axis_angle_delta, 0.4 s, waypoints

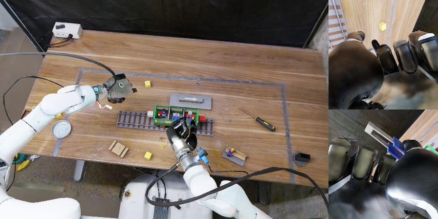R 423 -54 246, 84 -34 -42, -36 -93 3, 19, tips 37 -142 241, 38 -170 241, 32 -137 144, 51 -142 133, 63 -144 118. L 552 209 159, 31 8 -95, 75 -64 19, 19, tips -40 150 233, -40 178 233, -17 148 143, 1 156 132, 19 161 122. Camera 32 1 1135, 43 4 -90, 9 -100 0

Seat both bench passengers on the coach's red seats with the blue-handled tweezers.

right position: -4.0 -8.2 -5.1; rotation: 0.05 0.12 -0.99 6.6; gripper: 2.2; thumb: 0.0 0.0 0.0; index: 0.0 0.1 0.0
left position: 0.0 0.0 0.0; rotation: -0.71 -0.14 0.69 0.1; gripper: 2.2; thumb: 0.0 0.1 0.0; index: 0.0 0.0 0.0
